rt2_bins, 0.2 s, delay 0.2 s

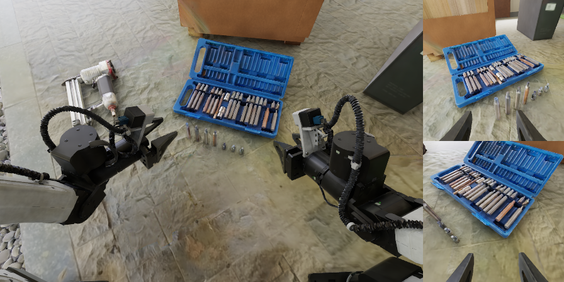R 309 -194 98, 83 30 -48, 35 -94 1, 49. L 343 95 117, 67 -72 -17, -74 -67 -8, 49. Camera 54 -5 549, 50 -2 -87, -3 -100 0

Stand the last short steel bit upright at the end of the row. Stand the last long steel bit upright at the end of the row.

0 137 120 144 128 127 119 120 128 128 128 128 127 128 120
